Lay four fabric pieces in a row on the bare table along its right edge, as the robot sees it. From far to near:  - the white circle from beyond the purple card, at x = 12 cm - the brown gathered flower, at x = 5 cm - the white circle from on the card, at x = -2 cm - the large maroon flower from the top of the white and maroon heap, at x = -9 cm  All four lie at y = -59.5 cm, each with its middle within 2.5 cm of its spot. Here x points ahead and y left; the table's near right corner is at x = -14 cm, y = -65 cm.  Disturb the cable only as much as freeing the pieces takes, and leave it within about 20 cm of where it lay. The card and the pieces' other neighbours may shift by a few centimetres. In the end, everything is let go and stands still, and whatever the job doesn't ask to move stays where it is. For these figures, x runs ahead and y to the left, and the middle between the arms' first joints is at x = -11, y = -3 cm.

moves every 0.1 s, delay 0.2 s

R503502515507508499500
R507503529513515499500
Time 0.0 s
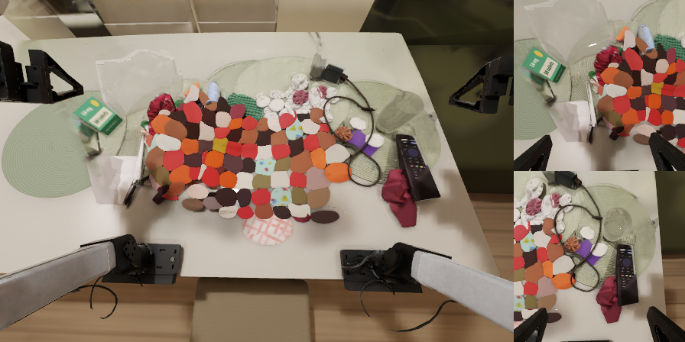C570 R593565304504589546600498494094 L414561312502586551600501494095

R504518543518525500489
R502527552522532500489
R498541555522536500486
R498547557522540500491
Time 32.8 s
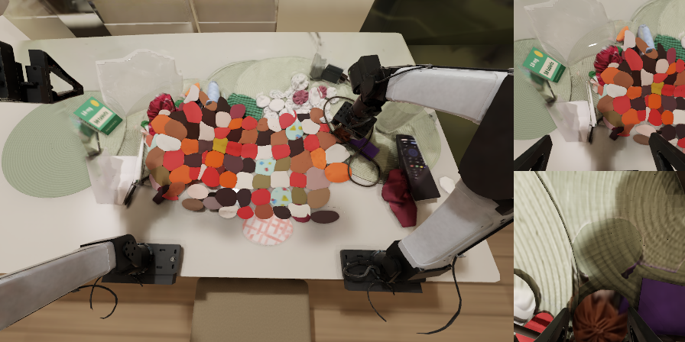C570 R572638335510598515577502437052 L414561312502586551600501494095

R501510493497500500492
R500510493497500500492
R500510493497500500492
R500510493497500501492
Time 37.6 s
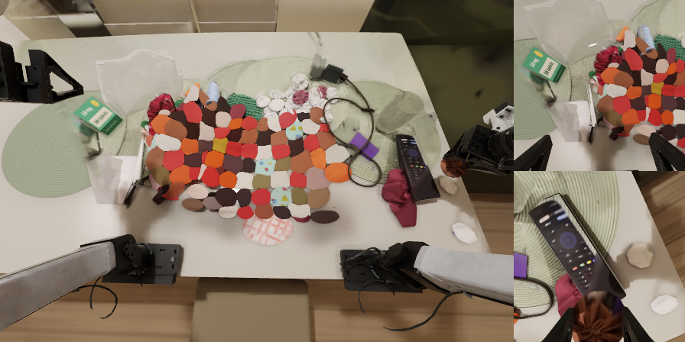C570 R628613290511599511583497444045 L414561312502586551600501494094

R555532465506501496500
R540544478505501498500
R527552489504500499500
R509547500504499500500
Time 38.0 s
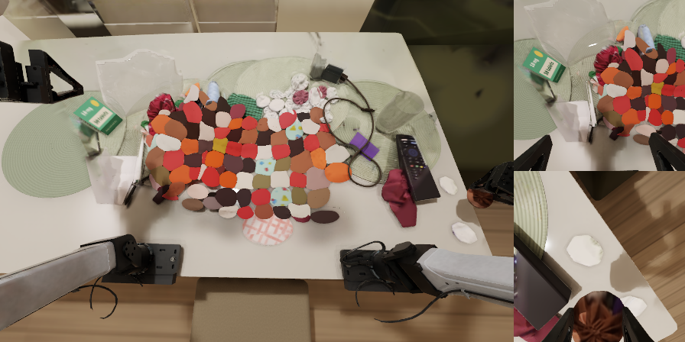C570 R643620275514598511578496438045 L414561312502586551600501494094

R500538504504498501500
R496525505504499501500
R494519504503499502500
R494513503503499503500
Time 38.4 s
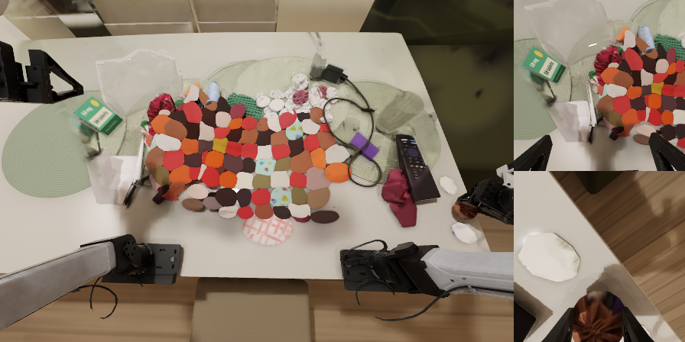C570 R646636272512599510578496438045 L414561312502586551600501494094

R494509504503499503500
R495506504503500503500
R495505504503500503500
R494505503503500503500
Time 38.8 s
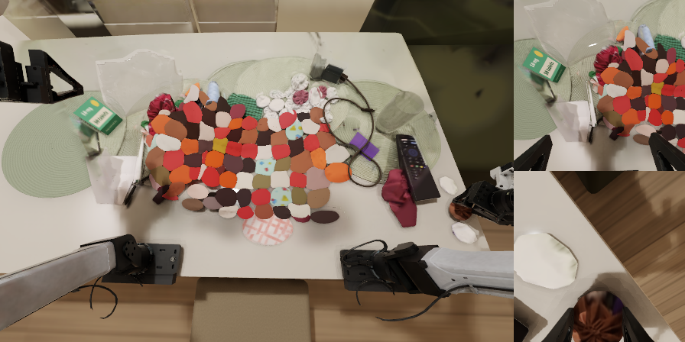C570 R646637272512599510578497438045 L414561312502586551600501494094

R494505503503500503500
R495504503503500502500
R496503502
R498502501
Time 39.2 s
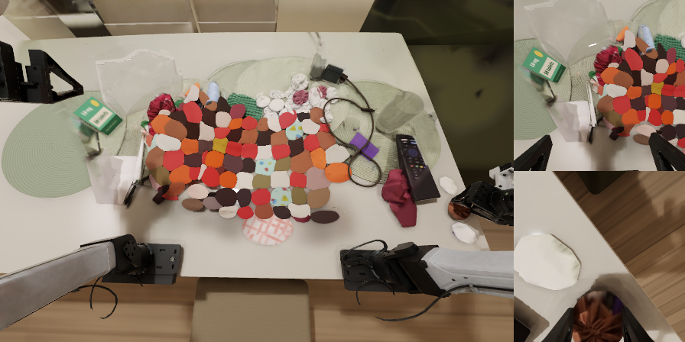C570 R645638272510599512579499438045 L414561312502586551600501494094

hold
hold
hold
hold
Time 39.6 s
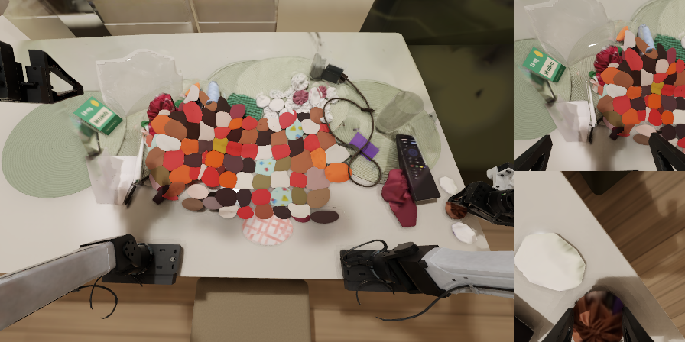C570 R644639273510599513579500438045 L414561312502586551600501494094

R500500500499500500518
R500500500499500500518
R500500500499500500512
hold
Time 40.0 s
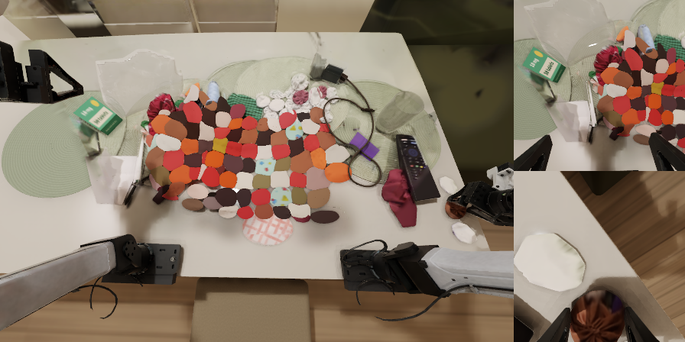C570 R644639273510599513579500438056 L414561312502586551600501494094

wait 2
R503492501
R505486501
R503468501499501500500
R499454499499501501500
R484448513502500499500
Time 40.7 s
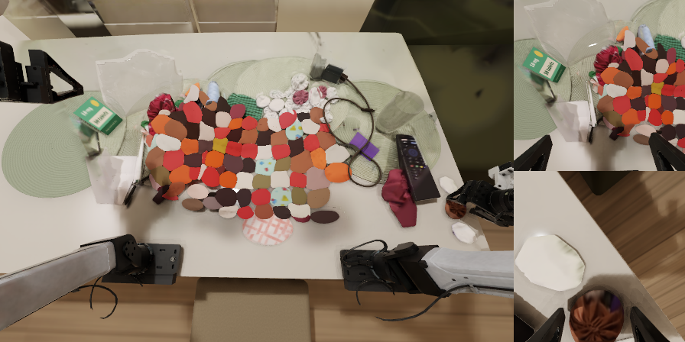C570 R645637273510599513579500438063 L414561312502586551600501494094

R471447527505498495500
R453464544508494494500
R445481552509493494500
R439496552509493496500
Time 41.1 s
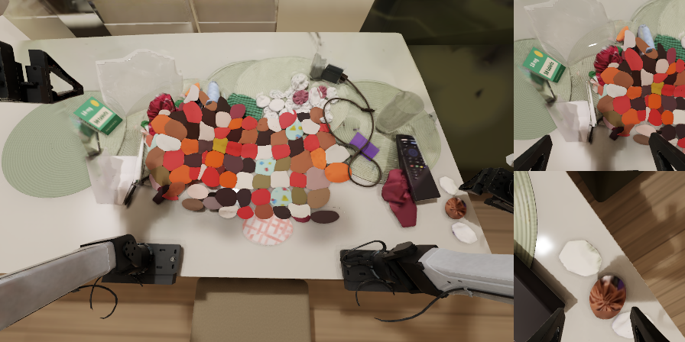C570 R641624279512598516580500441063 L414561312502586551600501494094

R440501552509494495500
R444498555511496494500
R446494557512498493500
R447494558513501494500
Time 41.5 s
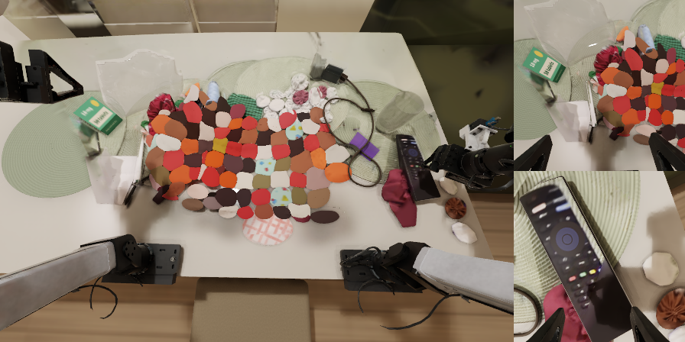C570 R618624296510597523589501454063 L414561312502586551600501494094

R447495558513504494500
R447500556512508495500
R448499558512510495500
R449495560513513494500
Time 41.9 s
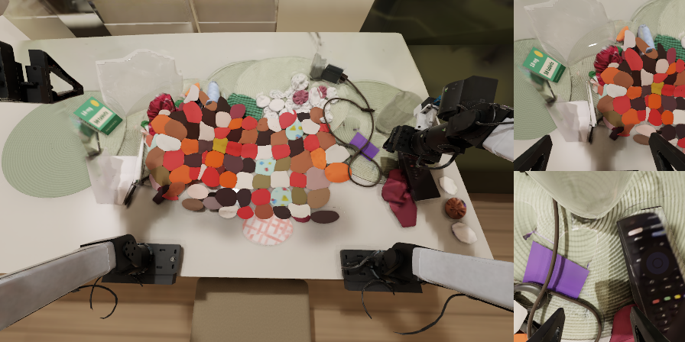C570 R594626314512595530593500463063 L414561312502586551600501494094

R450493561513516494500
R450494558513519493500
R451496555511521492500
R452497551510522491500
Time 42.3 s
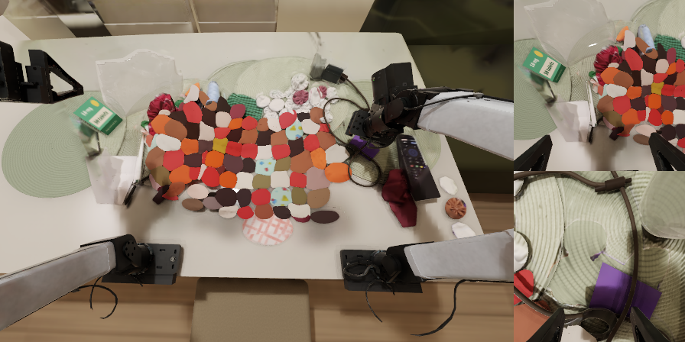C570 R574629331519592535590498457063 L414561312502586551600501494094

R453497547509523490500
R459496541508521489500
R463495537507520489500
R470494531506517490500
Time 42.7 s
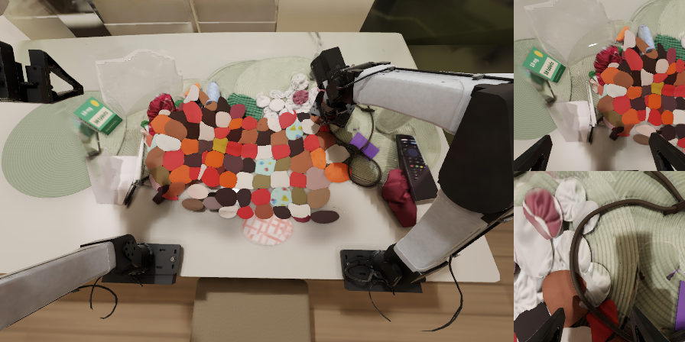C570 R556630347529588538584496446063 L414561312502586551600501494094

R475493527505515491500
R481491521505512492500
R485490518505509493500
R491489513505506495500
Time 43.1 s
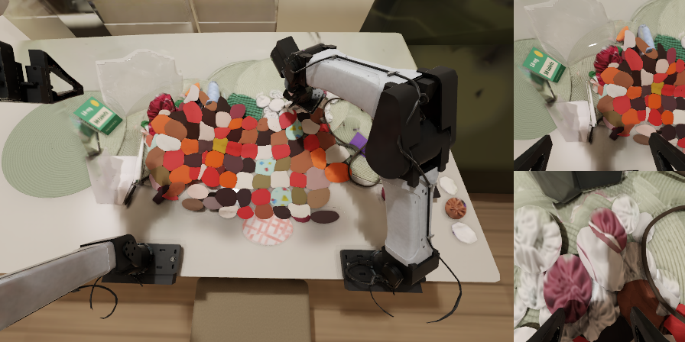C570 R539630363538583540575498434063 L414561312502586551600501494094

R495487512505504496500
R501490506504503496500
R503492503503502496500
R505496500502502496500
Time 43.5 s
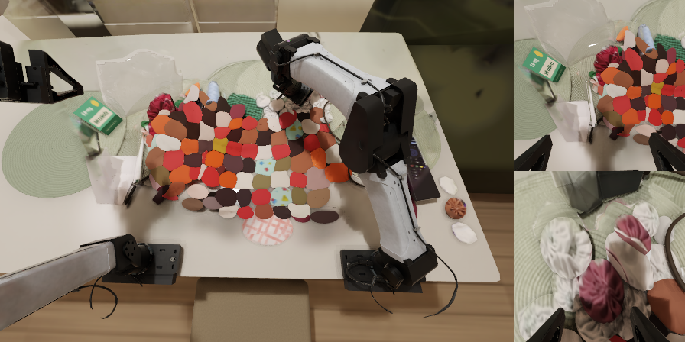C570 R535628367539582542573501431063 L414561312502586551600501494094

R505496500502502496500
R504496500502501496500
R504496500502501496500
R503497500501501496500
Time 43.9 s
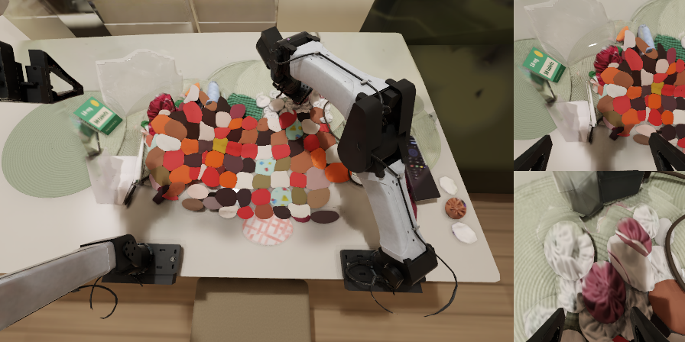C570 R535627368540581543572501430063 L414561312502586551600501494094

R502498500
hold
hold
hold
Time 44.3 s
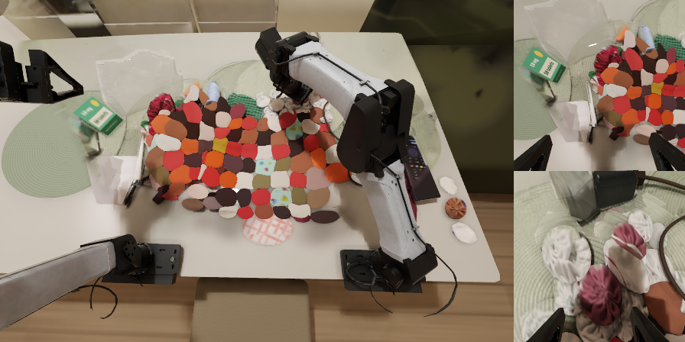C570 R536627368543579543571499430063 L414561312502586551600501494094

hold
hold
hold
hold
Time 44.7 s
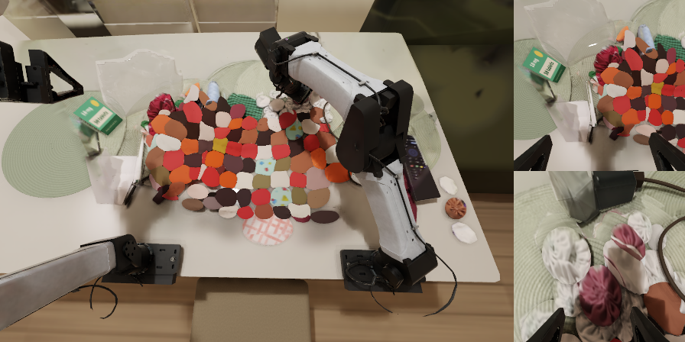C570 R536626368544579543571499430063 L414561312502586551600501494094

R502504504502499502500
R505508508503499503500
R508514506
R506508506503499502500
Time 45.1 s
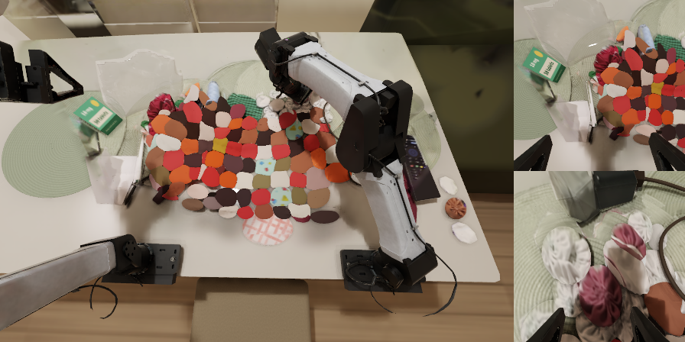C570 R536628367544579543571498430063 L414561312502586551600501494094

R505502507503500503500
R502496507504500503500
R502499504503500503500
R502503502
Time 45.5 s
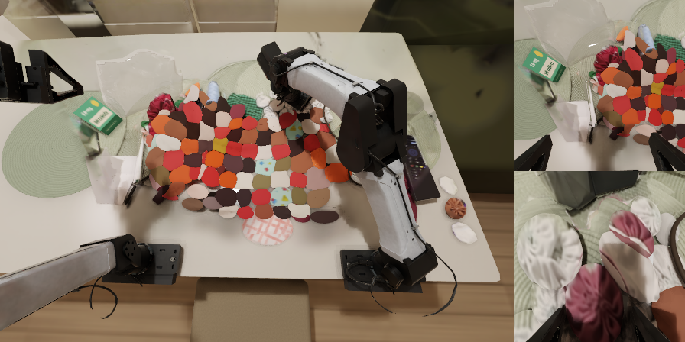C570 R538635367544579542571497430063 L414561312502586551600501494094

R503505500500499502500
R504509497
R503508496497499501500
R503508495496499501500
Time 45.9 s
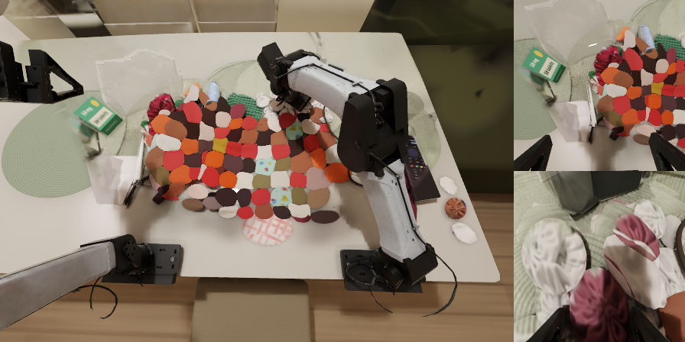C570 R538636369545577545571500429063 L414561312502586551600501494094

R503507495496499502500
R503507495496499502500
R503507495496499502495
R503507495496499502495
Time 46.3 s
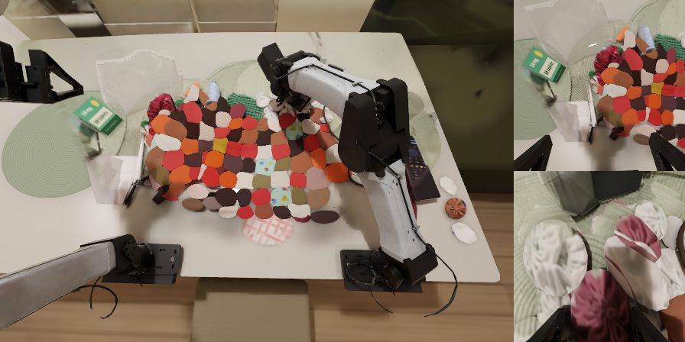C570 R538636369544577546571501429063 L414561312502586551600501494094

R503507495496499502492
R502507495496499501492
R502506495496499500492
R501506495496499500492
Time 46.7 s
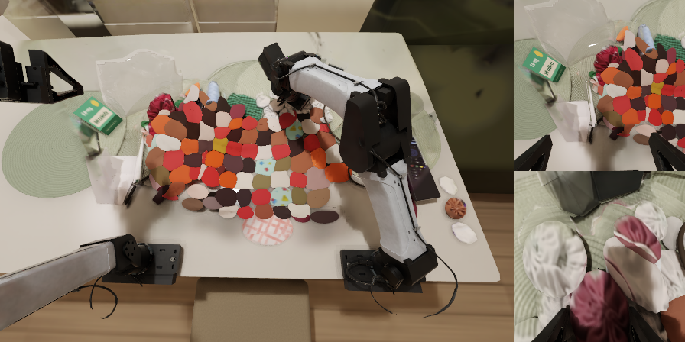C570 R539636369544577546571502430053 L414561312502586551600501494094

R500506495497499500492
R500506495497500500492
R500506495497500500492
R499506496497500500492
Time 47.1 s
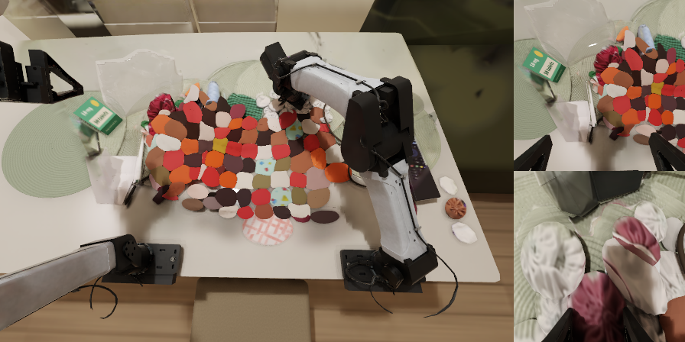C570 R539636369543578546571502430043 L414561312502586551600501494094

R499505496497500499492
R499505496498500499495
R499505496498500499506
R501498493496500498500
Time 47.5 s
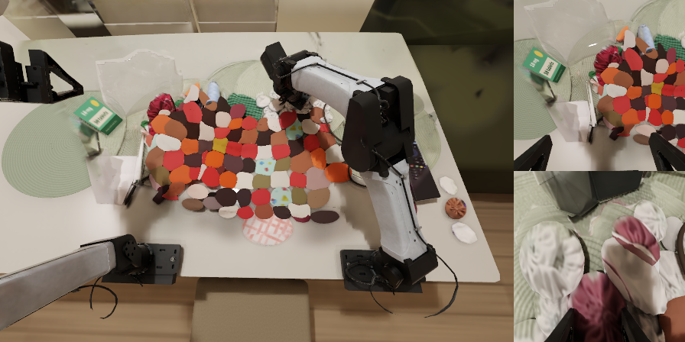C570 R539636369543578545571501430042 L414561312502586551600501494094

R503491490494500497500
R504478490495500497500
R503466495498500497500
R499455506504500499500
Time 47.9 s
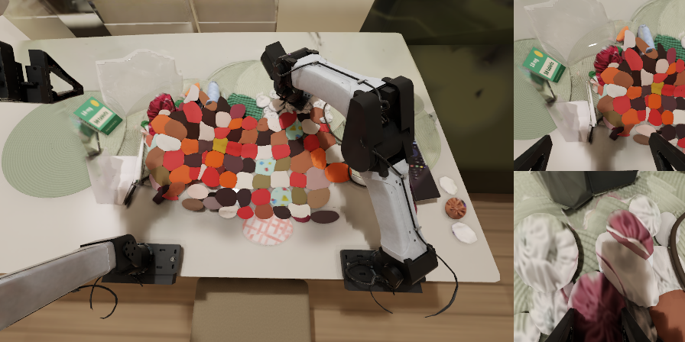C570 R539636366543581540572497430042 L414561312502586551600501494094

R495445518511501501500
R494451523515501502500
R496461521514501501500
R499472517512501499500
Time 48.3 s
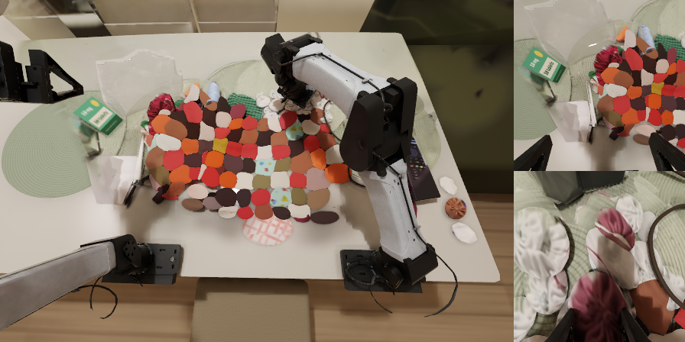C570 R539630363542584534572492431042 L414561312502586551600501494094

R498472518513501500500
R498472520514501500500
R497472521515501500500
R497473520514501500500
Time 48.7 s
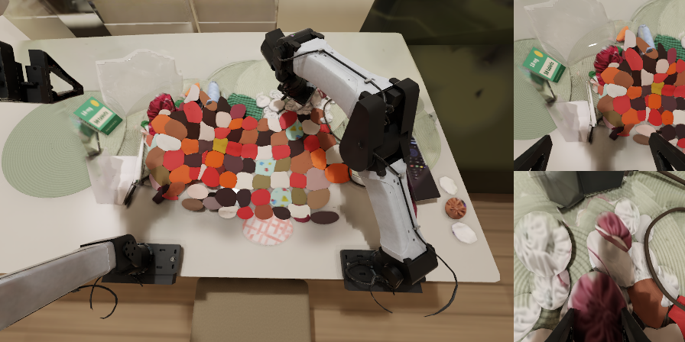C570 R539628363542584533572491431042 L414561312502586551600501494094

R499474518513501500500
R500477514511501500500
R501483508507501500500
R500486504504501500500
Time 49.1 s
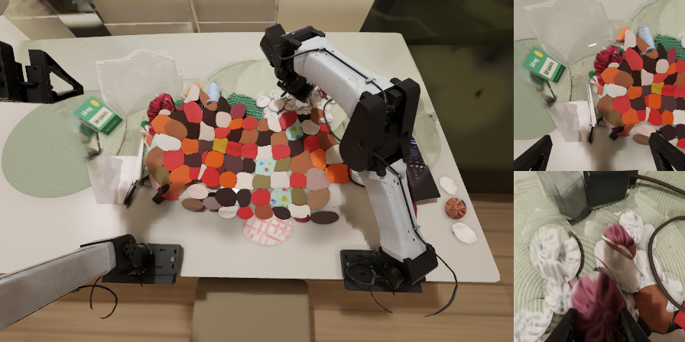C570 R539625367543581540572496430042 L414561312502586551600501494094

R501490501
R500494499
R501499497
R501501496
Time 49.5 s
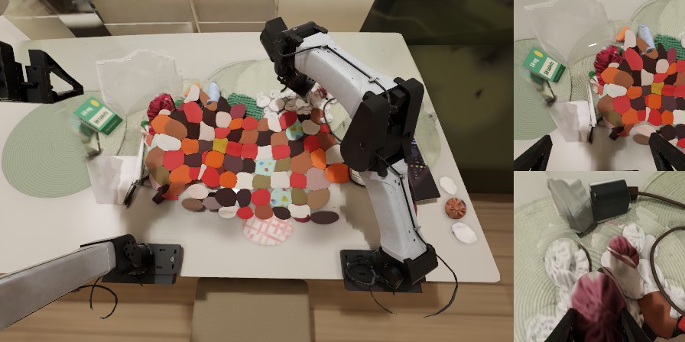C570 R539622369543579543571499430042 L414561312502586551600501494094

R501501497
R500501498
R500501498
hold
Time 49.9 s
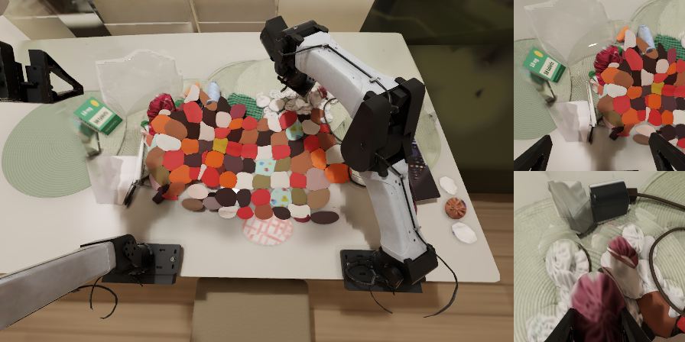C570 R539621368543579543571499430042 L414561312502586551600501494094

hold
hold
R499496501503499502500
R499491503506499503500
R506490495507499504500
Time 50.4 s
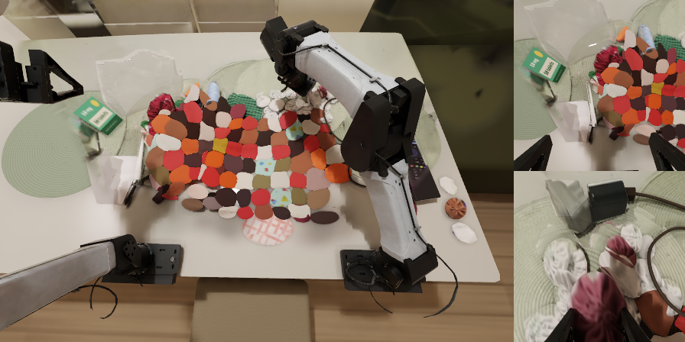C570 R539621368544579543571499430042 L414561312502586551600501494094

R510489492508498504500
R519493480506498503500
R525494477505497503500
R533498468504497502500
